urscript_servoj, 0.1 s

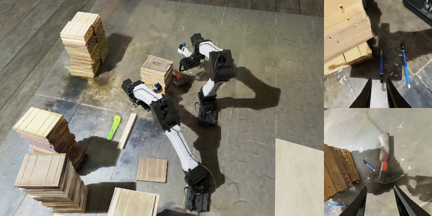R joints -66 69 44 -46 -21 -18, 157 -437 113, 46 -15 -88, -65 -73 -22, 57. L joints -43 141 121 -66 38 87, 285 -180 61, -38 -48 -79, -75 66 -3, 29. Camera 55 705 1193, 13 -60 -79, -98 -20 0
servoj([-1.1570, 1.1980, 0.7731, -0.7988, -0.3670, -0.3198]) # right
rq_move(103) # right
servoj([-0.7545, 2.4578, 2.1058, -1.1551, 0.6592, 1.5159]) # left
rq_move(175) # left

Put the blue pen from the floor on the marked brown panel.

servoj([-1.1084, 1.3273, 0.7169, -0.4989, -0.3657, -0.1650]) # right
rq_move(110) # right
servoj([-0.7500, 2.4665, 2.0960, -1.1599, 0.6997, 1.5223]) # left
rq_move(173) # left
